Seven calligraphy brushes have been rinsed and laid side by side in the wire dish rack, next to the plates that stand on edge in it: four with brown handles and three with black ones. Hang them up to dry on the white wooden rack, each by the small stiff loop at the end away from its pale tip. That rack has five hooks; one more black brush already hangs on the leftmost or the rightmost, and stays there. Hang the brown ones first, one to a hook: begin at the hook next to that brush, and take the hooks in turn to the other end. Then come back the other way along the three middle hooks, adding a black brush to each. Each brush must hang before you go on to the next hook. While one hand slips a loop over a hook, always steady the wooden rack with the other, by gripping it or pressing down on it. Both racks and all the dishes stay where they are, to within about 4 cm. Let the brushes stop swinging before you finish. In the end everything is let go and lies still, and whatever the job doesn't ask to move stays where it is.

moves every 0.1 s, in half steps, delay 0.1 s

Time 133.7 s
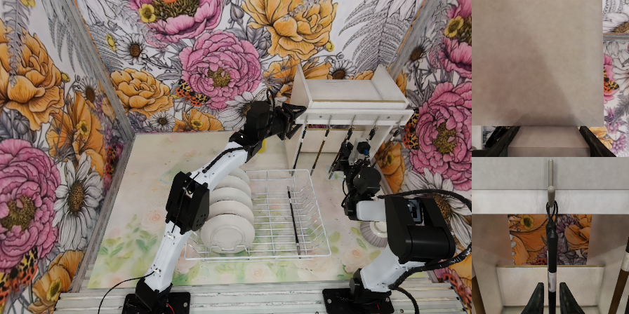C550 R599661400502479598600502498016 L558636409590506544504400504060

hold
hold
R500498486
R498496473
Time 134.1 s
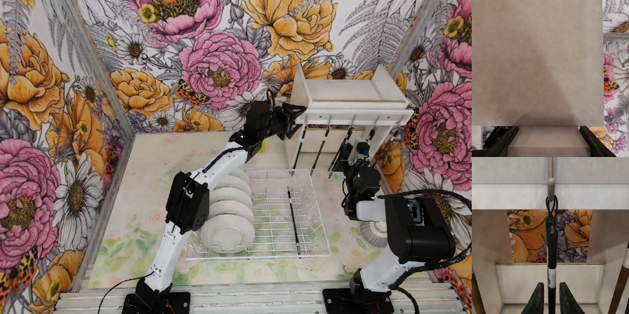C550 R599662400502481598600502498016 L558636409590506544504400504060

R491498454493500500500
R484502443484500499500
R478510446471498501500
R469526455458498499500
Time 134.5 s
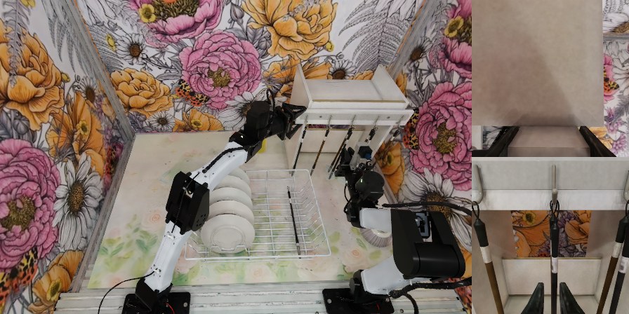C550 R597660392501483599600502499016 L558636409590506544504400504060

R470550465446500499500
R472570466436502497500
R475570468433504498500
R476558466436504497500
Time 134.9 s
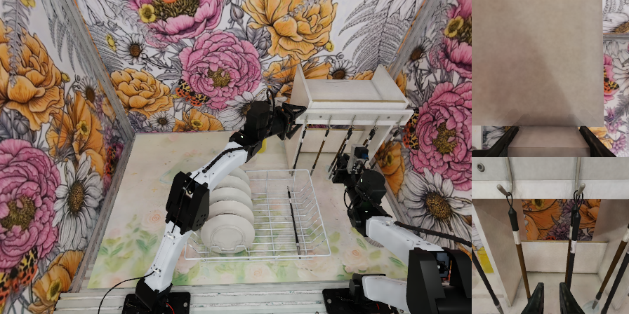C550 R591662385498504600600502502016 L558636409590506544504400504060

R477552462437504495500
R477554457436504497500
R477552455437506498500
R479550451439506499500
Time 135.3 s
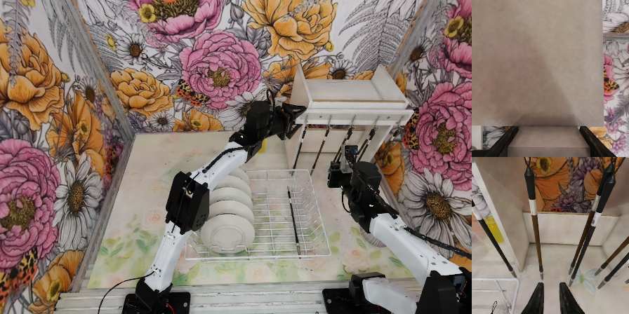C550 R585667380496531595600500504016 L558636409590506544504400504060

R478546448440506498500
R479542447440506498500
R477544450440506498500
R475548449438506497500
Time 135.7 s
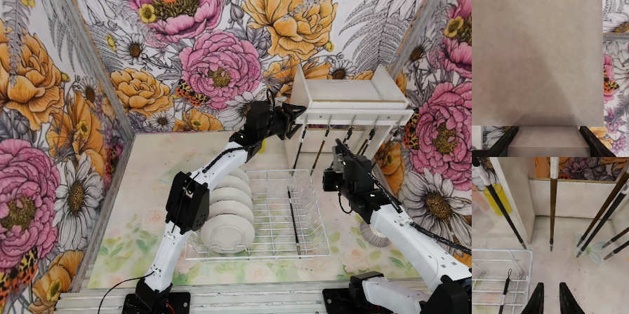C550 R579671373496555583600501505016 L558636409590506544504400504060

R470552450438508497500
R463552450439508495500
R452554456440508493500
R445554460440510493500
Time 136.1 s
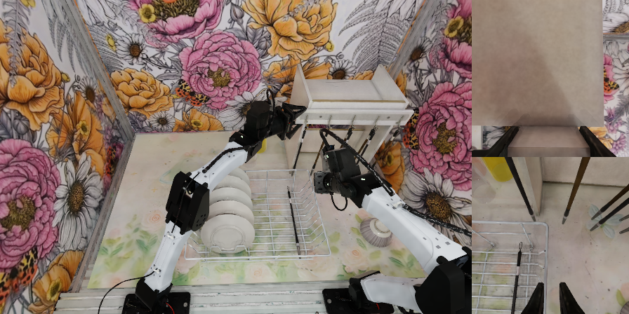C550 R572676367496576565600501505016 L558636409590506544504400504060

R441554465443510493500
R440552467444510491500
R462540471458510492500
R463548472461512490500
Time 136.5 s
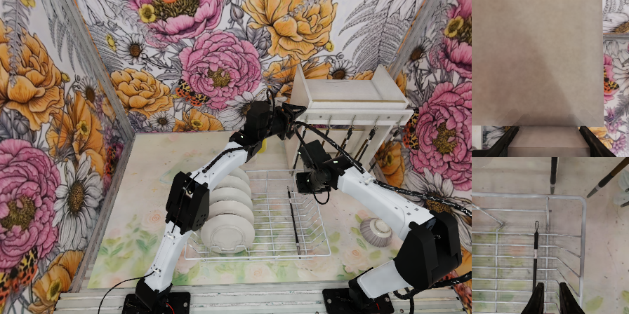C550 R560683365498590543600500505016 L558636409590506544504400504060

R466554471463512491500
R467554477466510490500
R480556480473508490500
R495548482482510491500
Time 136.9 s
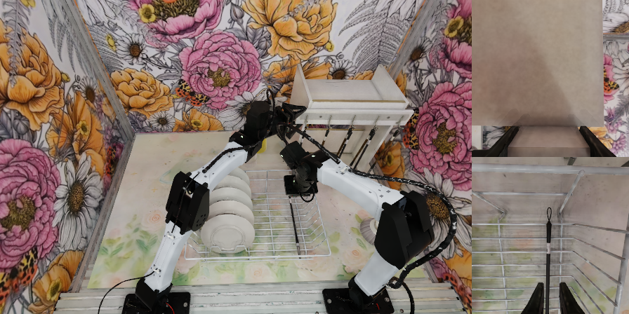C550 R553690363503596529600496502016 L558636409590506544504400504060

R499542487486508491500
R500540488489508491500
R502542489489506491500
R505536492491506492500
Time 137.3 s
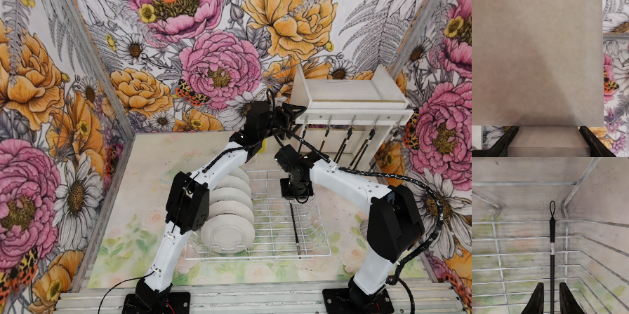C550 R552695362505597525600495500016 L558636409590506544504400504060

R508536491492504490500
R509538489492504490500
R510540488490504489500
R510540488491504487500
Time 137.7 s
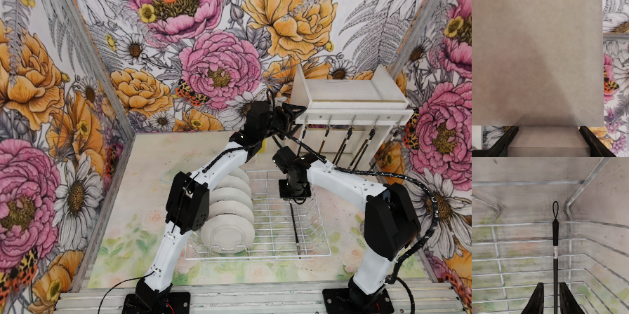C550 R551697362505597524600495499016 L558636409590506544504400504060

R512534489491504487500
R513528487492504490500
R515522488492504490500
R515520488492504490500
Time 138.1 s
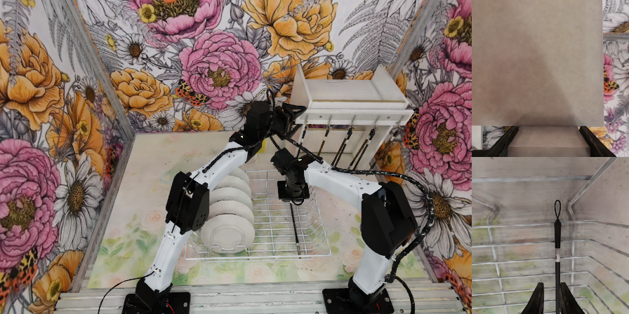C550 R550699362506597524600494498016 L558636409590506544504400504060

R515520488492502490500
R515520488492502490500
R515518488492502490500
R512512489494502491500
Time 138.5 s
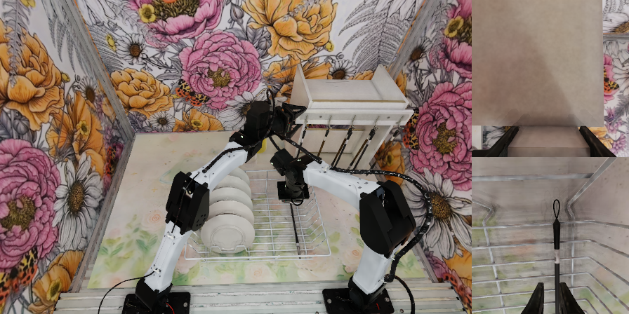C550 R551700362508597523600493498016 L558636409590506544504400504060

R509506489496502495500
R505502492
R503500495
hold
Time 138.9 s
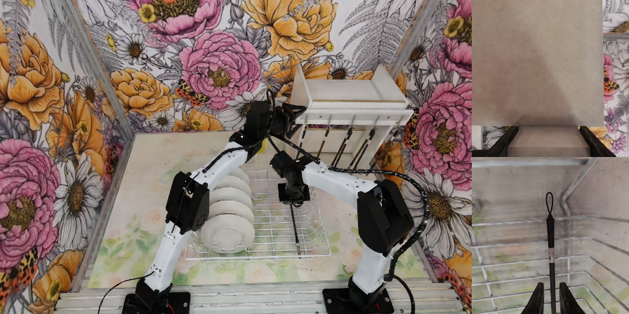C550 R552702361511597520599490497016 L558636409590506544504400504060

hold
hold
R497496501
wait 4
R502506501
R502514501500498500500
R503524502
R501528506502496501500
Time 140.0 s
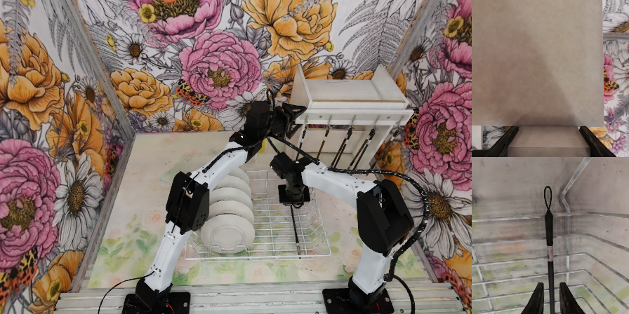C550 R553703360512597519599489497016 L558636409590506544504400504060

R501528510
R498526511503496502500
R497518512503494502500
R498520511
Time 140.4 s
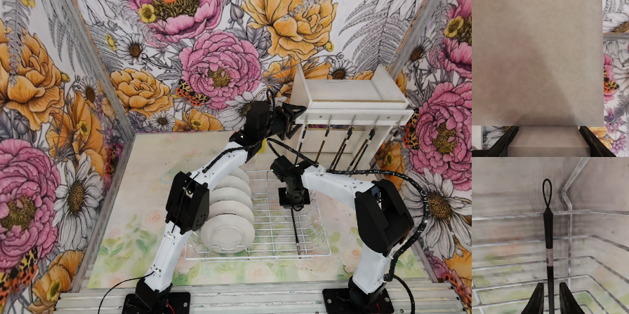C550 R553706359511597519599489497016 L558636409590506544504400504060

R498522511
R499524509
R499526509
R499522509
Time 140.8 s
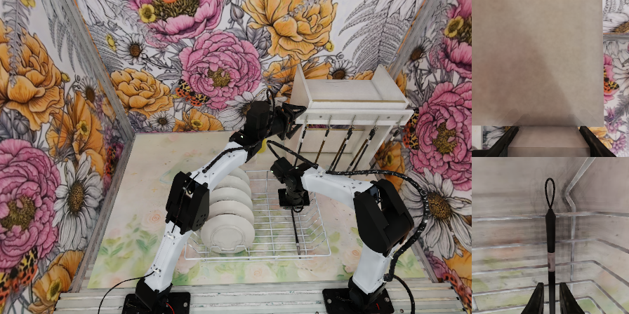C550 R553708360511597520599489498016 L558636409590506544504400504060

R499518509
R499514509
R500512507
R501510506
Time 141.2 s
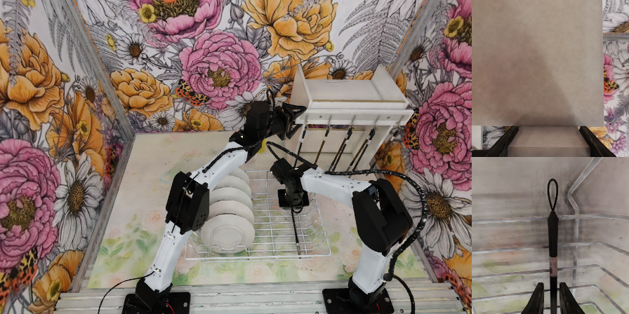C550 R553709360510597521599490499016 L558636409590506544504400504060

R502506504
R503502502
hold
hold
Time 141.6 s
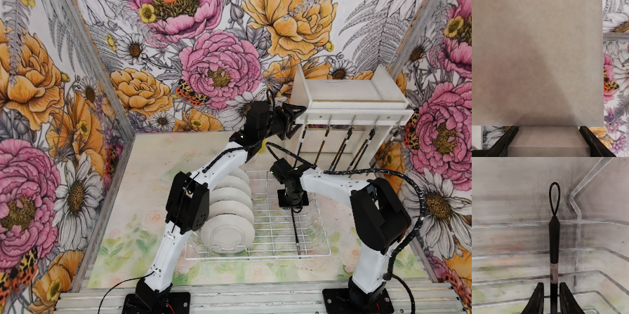C550 R553710361510597521599489500016 L558636409590506544504400504060

hold
L498500503
R500500500500502500483
R501502498500502500483
R501502498500502500495
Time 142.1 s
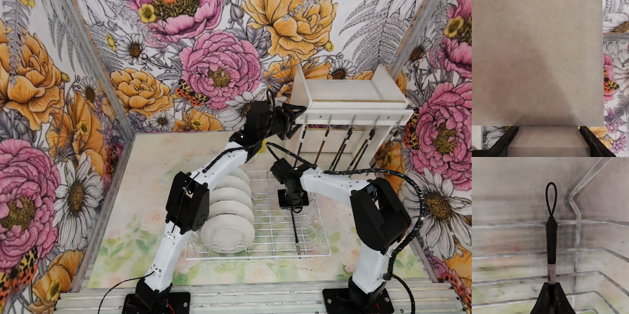C550 R553710361510597521599489500006 L558636409590506544504400504060

R500500500500502500495
R500500500500502500495
R501488498
R503474499
R506452499
R506428502
R509394508507500507495
R514368509512498510495
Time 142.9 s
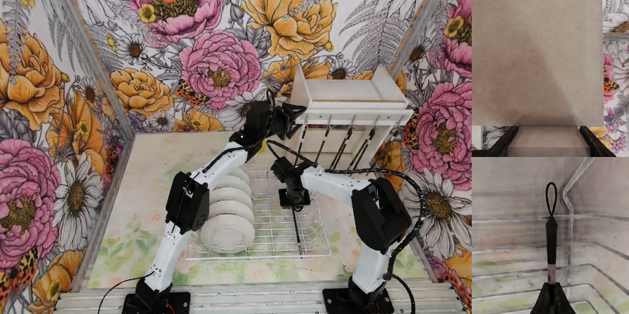C550 R554707360512598519599488499006 L558636409590506544504400504060

R523346508520494517495
R530336505522492518495
R547342504530490516495
R557350503536490514495
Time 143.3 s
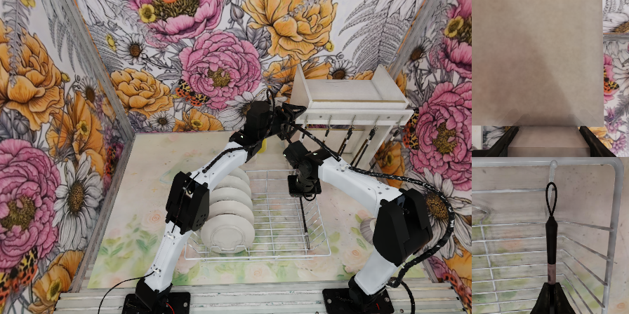C550 R559688363506596528600495497005 L558636409590506544504400504060

R570368502544490509495
R576378503549490505495
R567402509553490503495
R554416520557490500495
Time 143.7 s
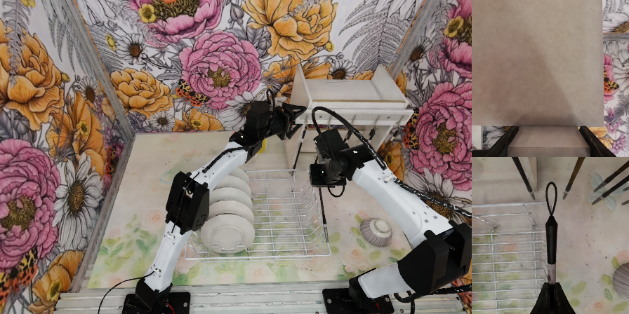C550 R572670363501588547600500497006 L558636409590506544504400504060

R531434534559490500495
R516440546565492498495
R504448554569494499495
R497446562573498501495
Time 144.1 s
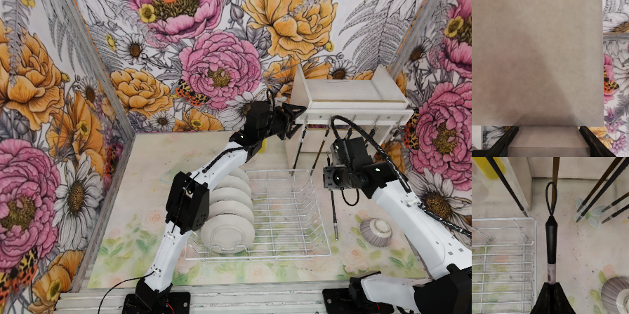C550 R578667364500577564600500500006 L558636409590506544504400504060

R494440565577500501495
R492432568581500504495
R492424568583500503495
R489416566585500504495
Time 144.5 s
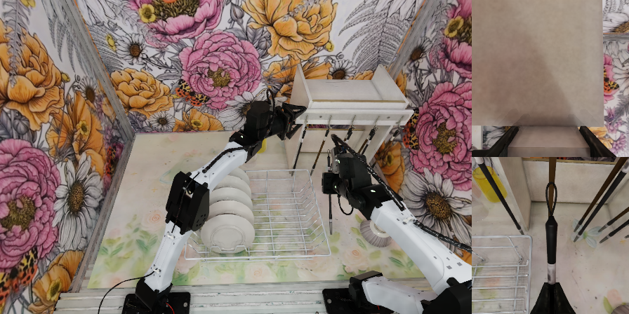C550 R580671369501560580600498500006 L558636409590506544504400504060

R487408565587500505495
R486404560588500506495
R487398558590500507495
R486398555590500507495
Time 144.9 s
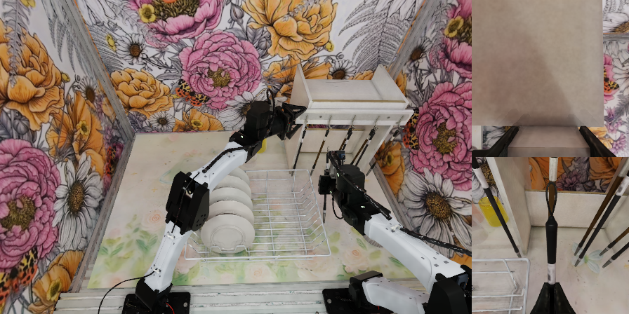C550 R580673376502537593600497499006 L558636409590506544504400504060

R489398552590500507495
R490392546593500507495
R493386541586500507495
R496382533576500508495
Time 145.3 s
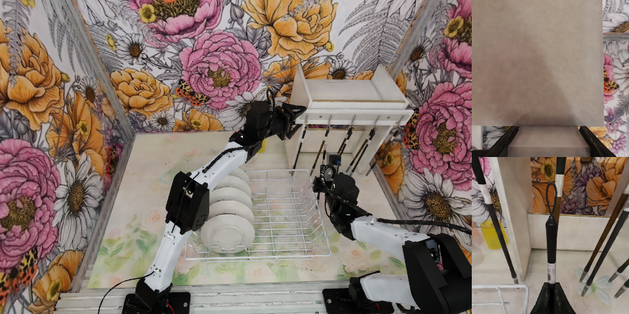C550 R578674385501512599600497499006 L558636409590506544504400504060

R501394522564500507495
R503400514554500508495
R501412510543498506495
R501420510536498506495
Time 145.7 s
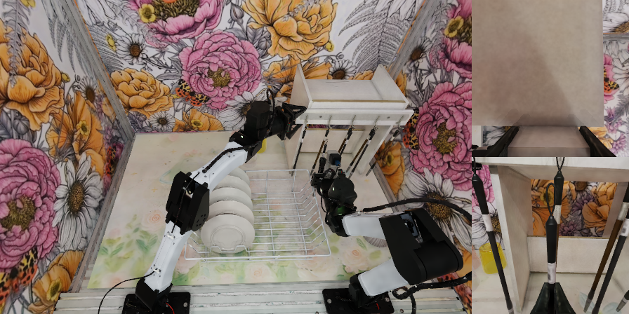C550 R579670390502494600600498498006 L558636409590506544504400504060

R501428513530498505495
R499432516526498504495
R496430514526496504495
R494428510526496504495
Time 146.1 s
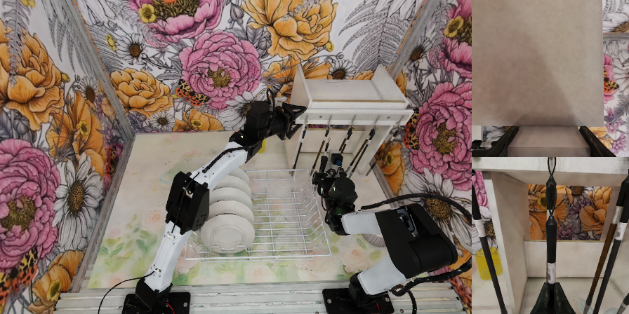C550 R580670391503491600600499496006 L558636409590506544504400504060

R491432506526496504495
R491434506524496503495
R491434506524496503495
R492432505524496503495
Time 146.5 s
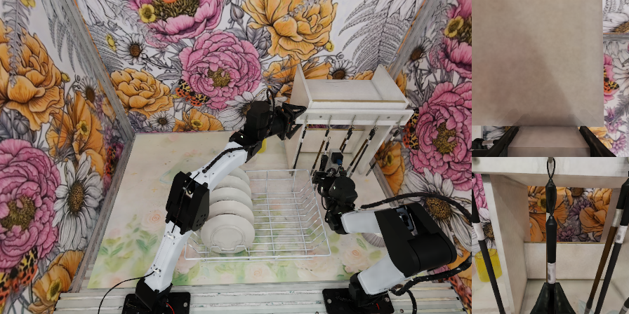C550 R580669392503490599600499497006 L558636409590506544504400504060

R493440503521496504495
R496458500515498502495
R498474496511498502495
R499484497506500502495
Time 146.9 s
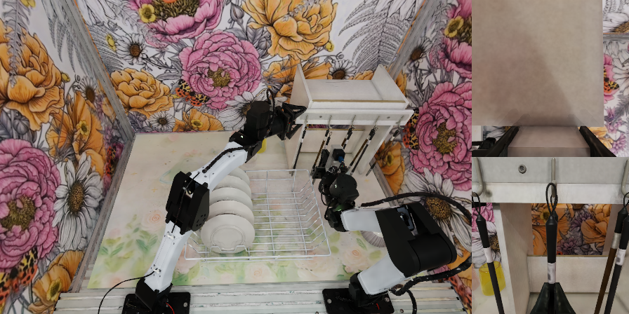C550 R579663393502482598600501498006 L558636409590506544504400504060

R499492497
hold
hold
hold
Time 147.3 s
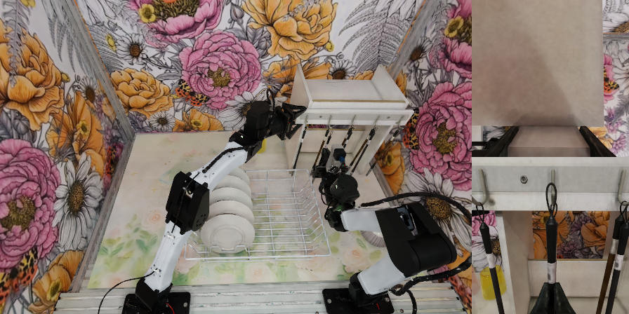C550 R579661393502479598600501498006 L558636409590506544504400504060

hold
R502498504
R504496509
R504496509
R504498512
R504506517
R505510515
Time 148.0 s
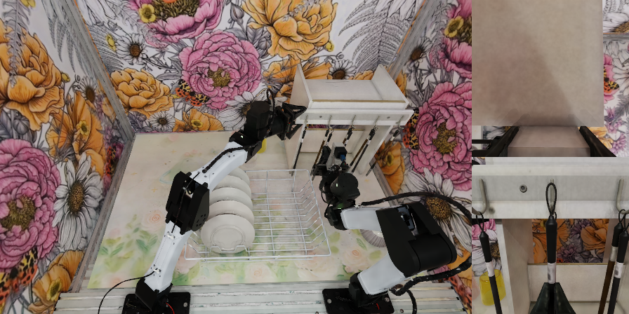C550 R579659394502477597600502498006 L558636409590506544504400504060

R502516511494500498495
R501524510492500497495
R499526509489498498495
R499526509489498498495
R499526509489500498495
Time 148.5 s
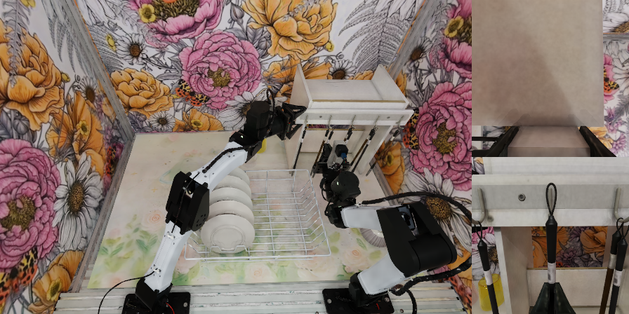C550 R579657394502476597600502498006 L558636409590506544504400504060

R500522507492500497495
R501518506
R501512503
R502506501
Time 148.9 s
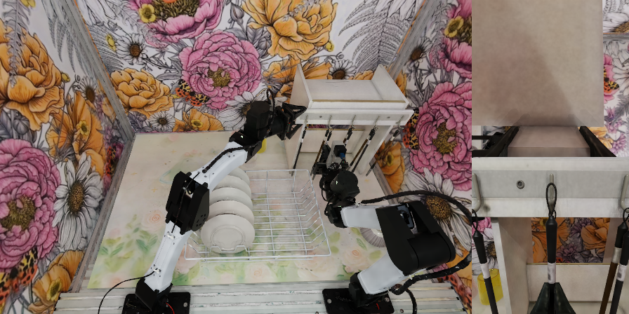C550 R579660395502479598600501498006 L558636409590506544504400504060

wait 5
R501498503
R500498507
R500498512
R500496512
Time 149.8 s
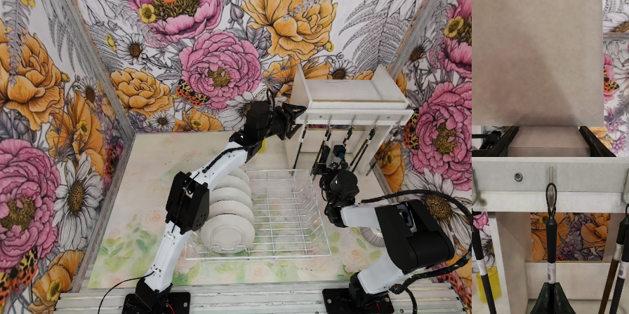C550 R580661396502480598600501498006 L558636409590506544504400504060

R500496512
R501496510
R500498512
R501498510
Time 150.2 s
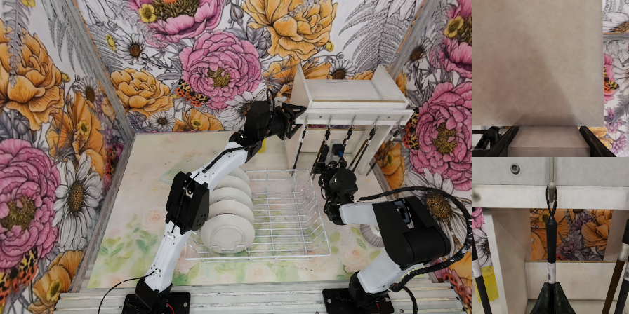C550 R580662398502481598600500498006 L558636409590506544504400504060

R498496511
R499494509
R498492506
R501490503
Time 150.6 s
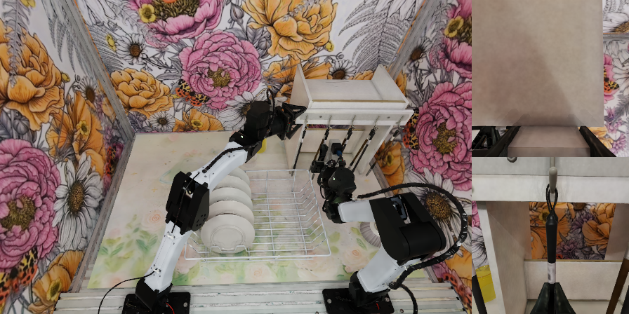C550 R580663399502482598600500498006 L558636409590506544504400504060

R500488500
R500488500
R500488500
R500488500
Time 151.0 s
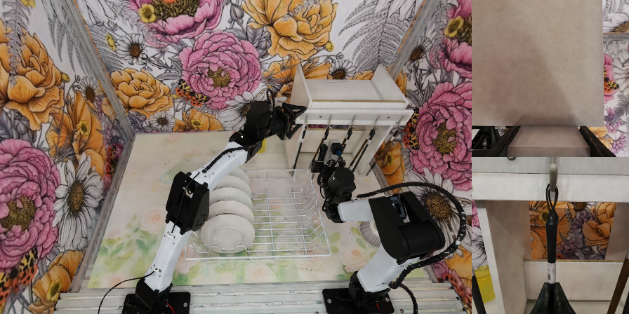C550 R580664400502482598600500498006 L558636409590506544504400504060

R500488500
R500490500
R500494500
hold
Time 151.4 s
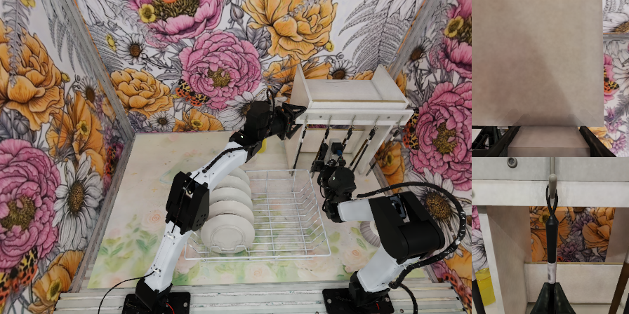C550 R580662400502480598600500498006 L558636409590506544504400504060

hold
hold
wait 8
R500502500500500500514
R500502500500500500513 L498498503
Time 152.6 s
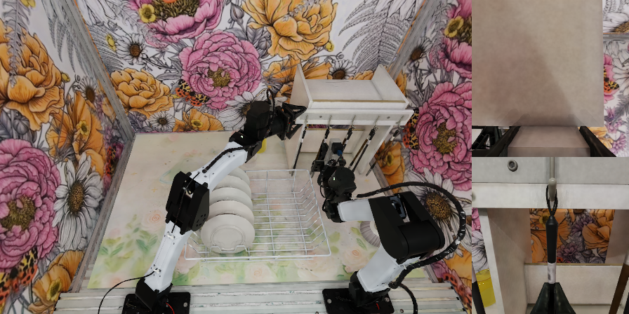C550 R580662400502479598600501498006 L558636409590506544504400504060

R500500488500500500510 L498496503
R501500477 L499496502
R500498451493500500517 L499496502500498500535
R500496425487500501517 L499496502500498500535
